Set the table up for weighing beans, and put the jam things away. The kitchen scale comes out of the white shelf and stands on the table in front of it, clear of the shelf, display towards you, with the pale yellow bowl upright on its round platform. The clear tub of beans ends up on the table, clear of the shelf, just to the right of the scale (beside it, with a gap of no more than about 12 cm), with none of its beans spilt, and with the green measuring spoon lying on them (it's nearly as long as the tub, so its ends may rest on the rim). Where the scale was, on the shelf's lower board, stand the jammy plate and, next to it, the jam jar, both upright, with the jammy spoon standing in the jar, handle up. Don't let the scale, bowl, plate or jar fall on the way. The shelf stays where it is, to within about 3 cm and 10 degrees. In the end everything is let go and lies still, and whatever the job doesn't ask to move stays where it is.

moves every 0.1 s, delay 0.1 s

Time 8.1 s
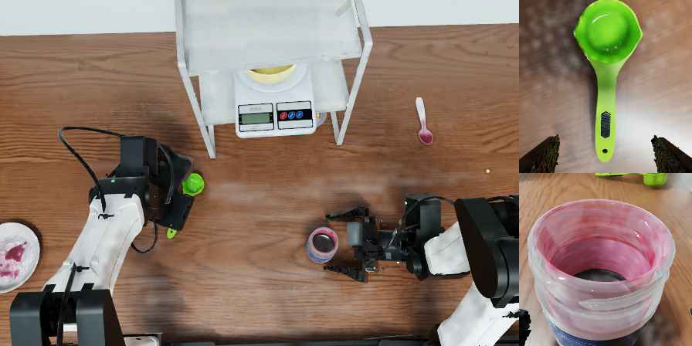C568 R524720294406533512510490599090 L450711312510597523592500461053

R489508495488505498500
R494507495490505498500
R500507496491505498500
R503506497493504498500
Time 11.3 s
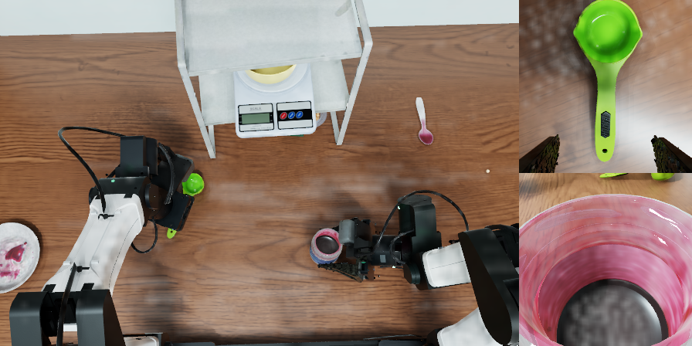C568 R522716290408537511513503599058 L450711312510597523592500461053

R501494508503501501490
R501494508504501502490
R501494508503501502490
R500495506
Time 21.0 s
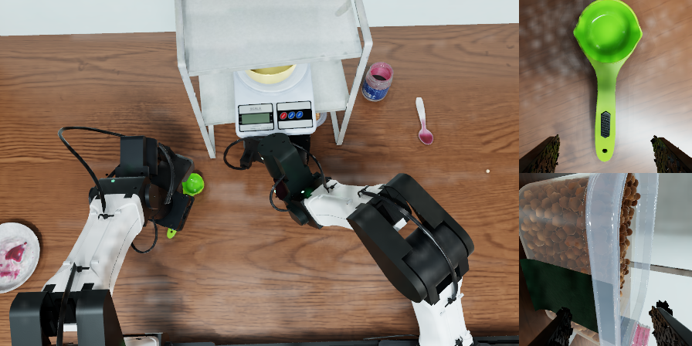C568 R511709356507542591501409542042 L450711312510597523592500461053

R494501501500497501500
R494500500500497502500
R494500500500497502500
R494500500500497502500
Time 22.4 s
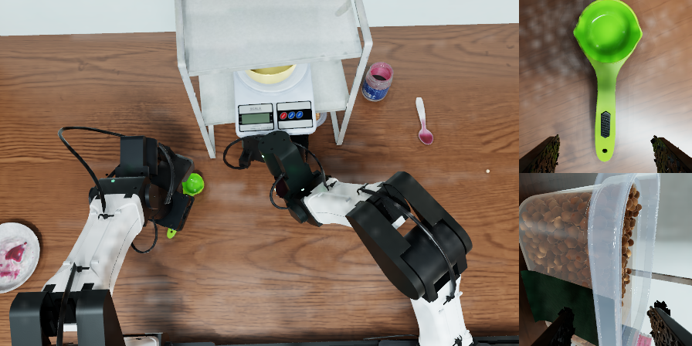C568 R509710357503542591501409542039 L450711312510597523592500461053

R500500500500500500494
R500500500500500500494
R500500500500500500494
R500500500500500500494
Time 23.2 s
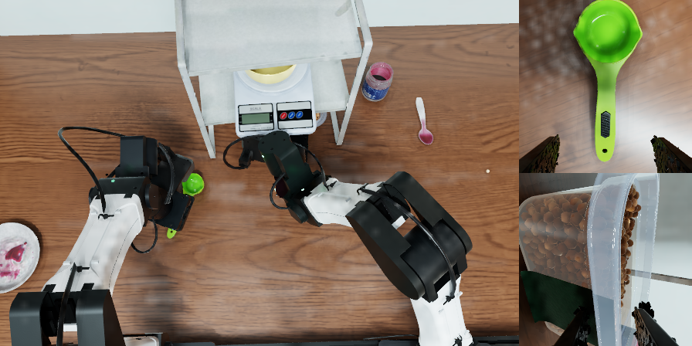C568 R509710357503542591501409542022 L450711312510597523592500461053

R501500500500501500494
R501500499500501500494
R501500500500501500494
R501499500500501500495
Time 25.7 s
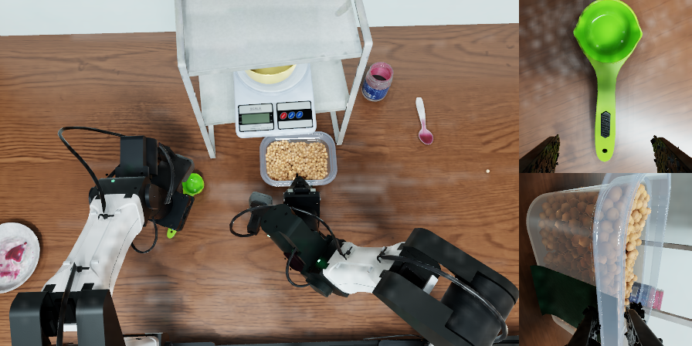C568 R514710320500545589498411545013 L450711312510597523592500461053

R531489473504497502500
R534490480504496501500
R532490485503494501500
R527491491503495501500
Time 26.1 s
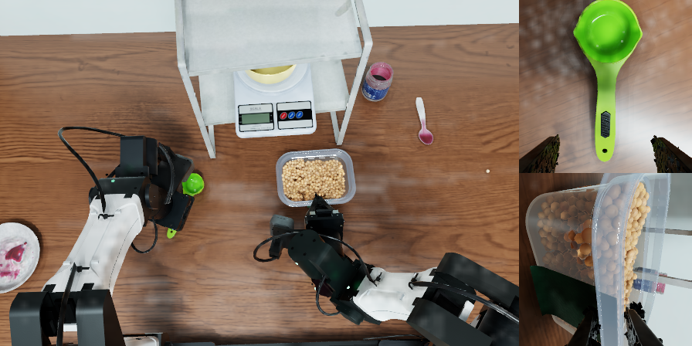C568 R523710313496545589497410544013 L450711312510597523592500461053

R522492494503495501500
R514493495503496501500
R511495496503496501500
R509497496503497501500
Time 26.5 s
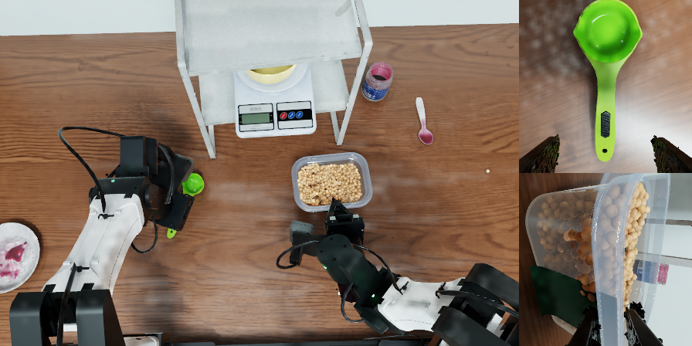C568 R530710311493544589495410544013 L450711312510597523592500461053

R509500496503498500500
R507500496
R506500497
R505500498
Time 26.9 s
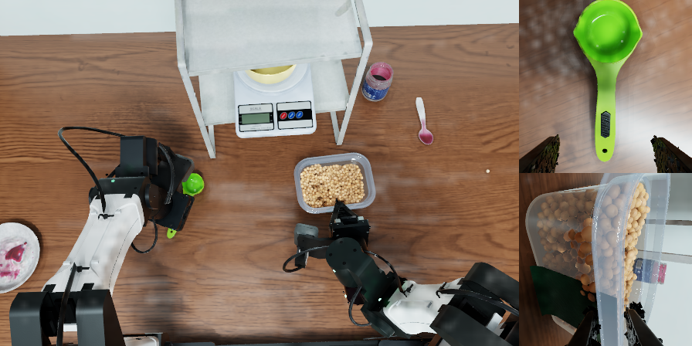C568 R532710311491543590495409542013 L450711312510597523592500461053

R505499498
R505499498
R504499498
R504499498
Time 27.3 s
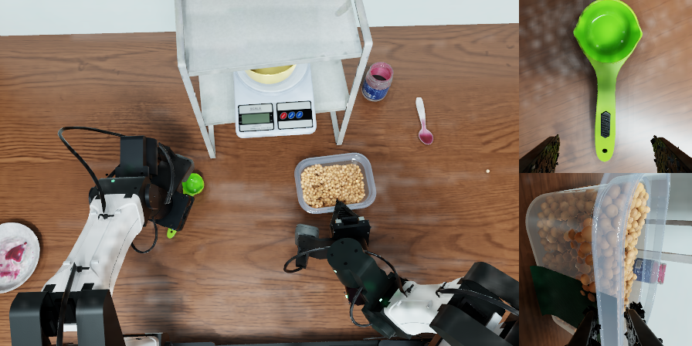C568 R532710311491542590495409542013 L450711312510597523592500461053

R503499499
R502499499
hold
hold
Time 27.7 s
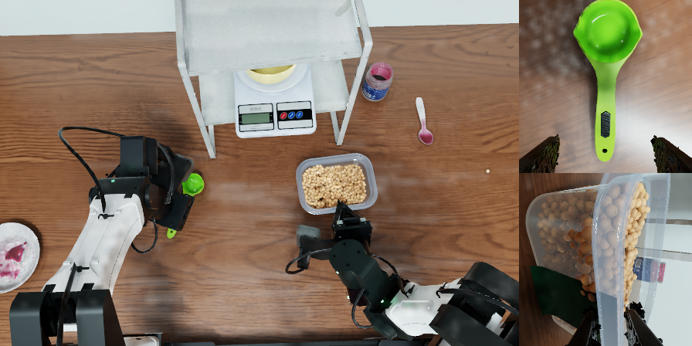C568 R533710310491542590495409542013 L450711312510597523592500461053

hold
hold
hold
hold
R499499501500500501529
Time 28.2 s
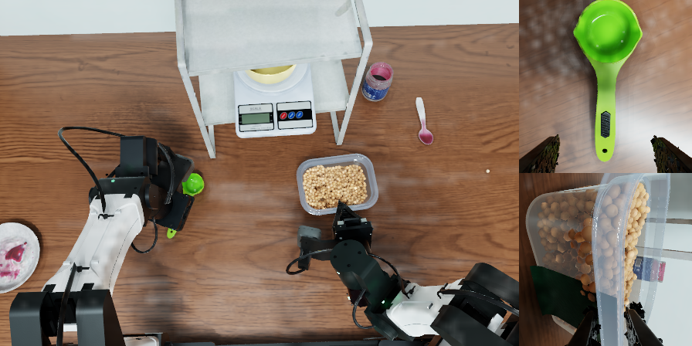C568 R533710310491542590495409542013 L450711312510597523592500461053

R499499501500500501529
R498501500499500500515
R498503499
R498498492
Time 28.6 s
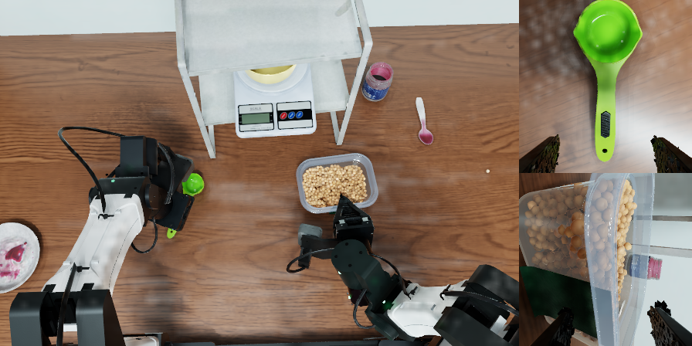C568 R534709310492541591496409541041 L450711312510597523592500461053

R498491484
R499484479
R500482476
R508485481499500503500
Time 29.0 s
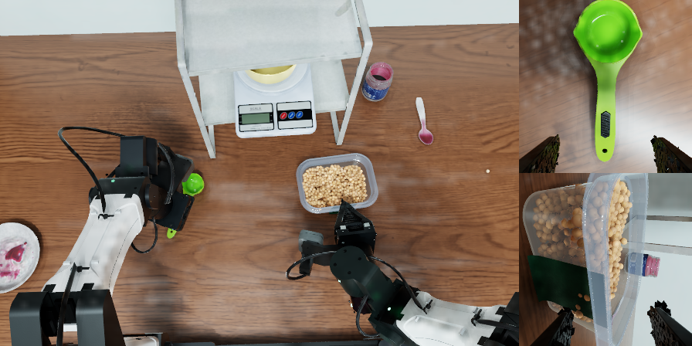C568 R534706306492542590494409542041 L450711312510597523592500461053

R513484488499500505500
R528476498498501509500
R540471506496501512500
R547461509501500516500
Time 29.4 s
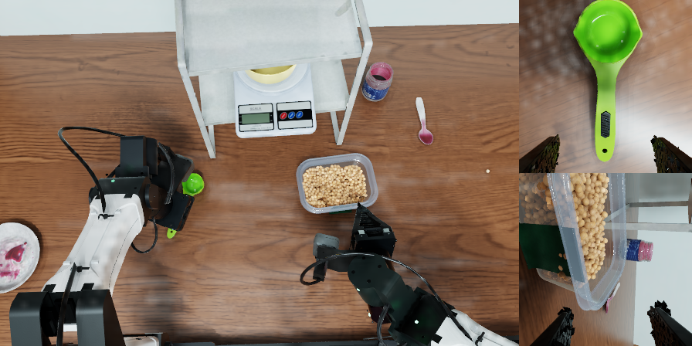C568 R546697304496543590505410543041 L450711312510597523592500461053

R543454508505495516500
R534450505508493512500
R524448504510492508500
R510460501508491504500
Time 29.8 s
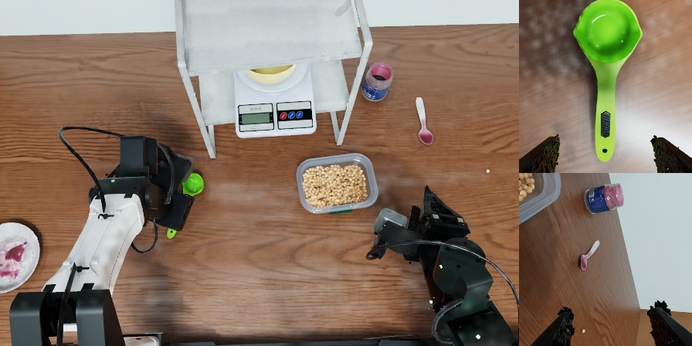C568 R568683306502535594524409533041 L450711312510597523592500461053

R504469500505492501500
R495481500502492500500
R492486501502493500500
R491490501501493500500
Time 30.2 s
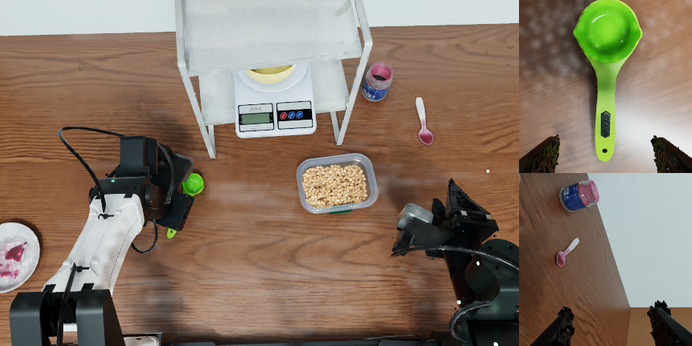C568 R571677306500532595525408531041 L450711312510597523592500461053

R493491501501495500500
R494491501501495500500
R494491501501496499500
R495493501501497499500
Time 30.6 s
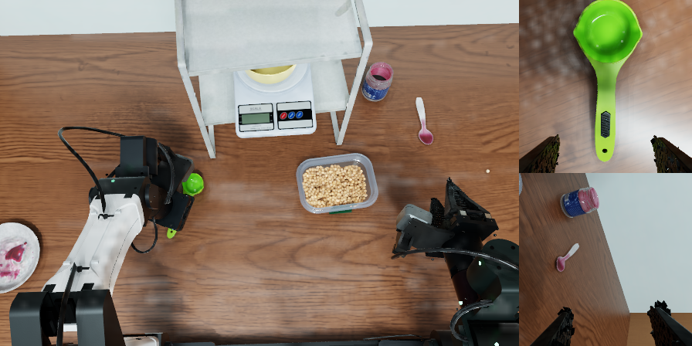C568 R570676306497531595524408530041 L450711312510597523592500461053

R497497501
R498501500
hold
hold
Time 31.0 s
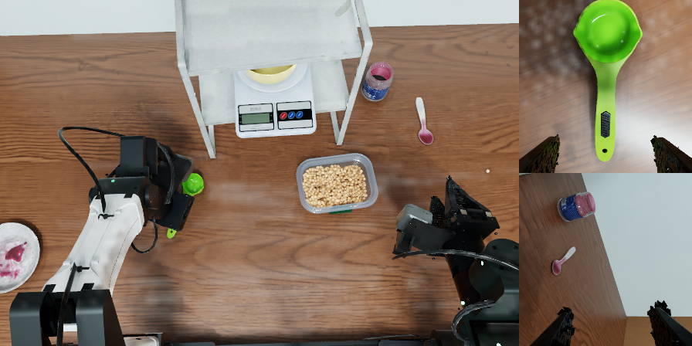C568 R569675306496530595523407530041 L450711312510597523592500461053

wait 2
L501510502
L502519504
L502527503499501500500
L503534495495501500500
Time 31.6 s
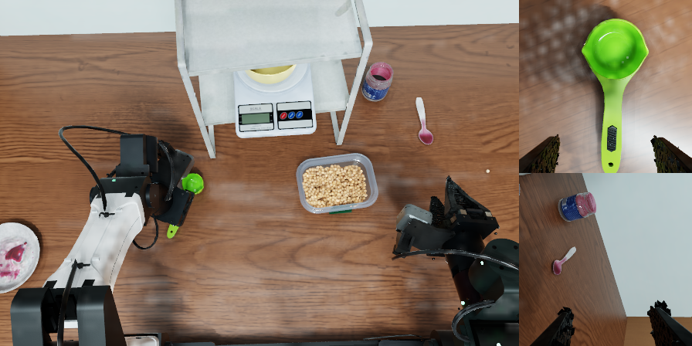C568 R569675306496530595523407530041 L450714316510596528592502461053

L503530494495501500500
L504526495495501500500
L504523495496501500500
L505523495496501500500
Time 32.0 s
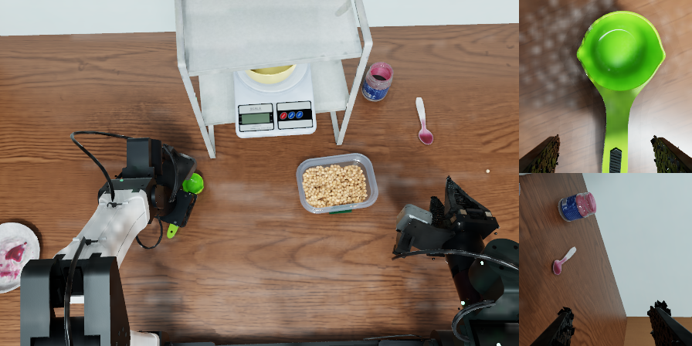C568 R569675306496530595523407530041 L450720317510596526592501461053

L504519493496501500500
L504514492496501500500
L503511492497501500500
L503509493
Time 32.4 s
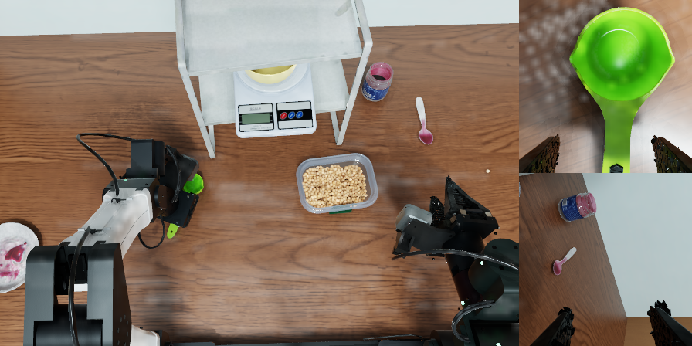C568 R569675306496530595523407530041 L451722317510596525592501461053

L503509492
L503509492497501500500
L503508494
L501505497
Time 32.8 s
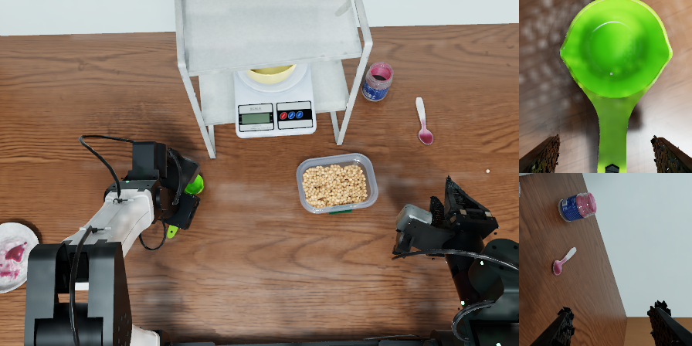C568 R569675306496530595523407530041 L451724316510597524592500460053

L501502498
hold
hold
hold
